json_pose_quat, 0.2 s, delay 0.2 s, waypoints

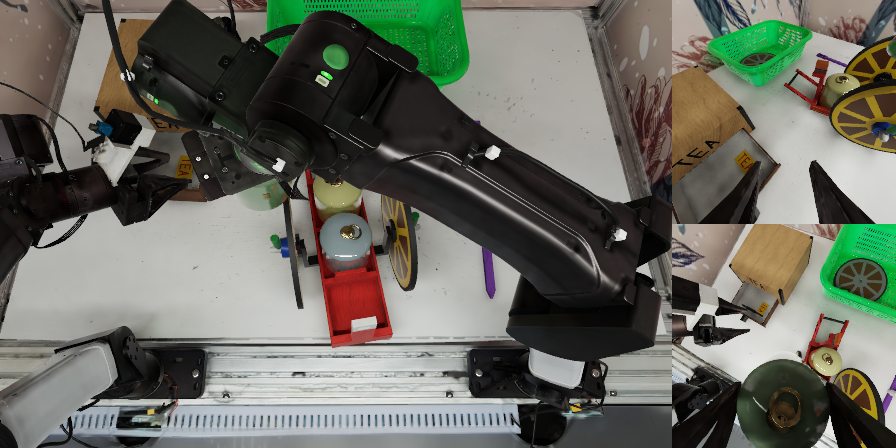R 236 92 290, 41 30 -86, 45 -89 -9, 80. L 280 247 153, 51 -67 -55, -79 -62 3, 47. Camera -1 0 700, 34 0 -94, 0 -100 0
{"right": {"position": [0.236, 0.092, 0.290], "rotation": [0.104, -0.942, -0.210, -0.241], "gripper": 0.080}, "left": {"position": [0.280, 0.247, 0.153], "rotation": [0.218, 0.794, -0.379, 0.423], "gripper": 0.047}}

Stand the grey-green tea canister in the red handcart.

{"right": {"position": [0.166, -0.008, 0.330], "rotation": [0.112, -0.946, -0.117, -0.281], "gripper": 0.069}, "left": {"position": [0.280, 0.246, 0.153], "rotation": [0.220, 0.793, -0.379, 0.423], "gripper": 0.046}}
